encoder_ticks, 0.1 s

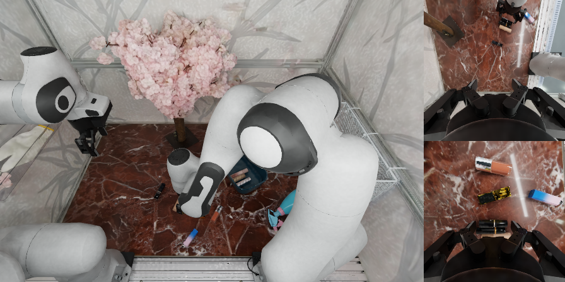R joints 24 16 24 -151 -23 164 135, 253 29 31, -1 0 -100, -94 34 1, 85. L joints 1 -41 0 -152 1 112 44, 333 311 329, 1 2 -100, -100 -2 -1, 85. Camera -117 -76 872, 65 0 -76, 0 -100 -1
2326,2234,2315,335,1783,3917,3580,85,2057,1585,2043,314,2055,3321,2548,85

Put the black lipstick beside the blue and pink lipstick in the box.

2342,2247,2295,341,1762,3925,3598,85,2057,1585,2043,314,2055,3321,2548,85
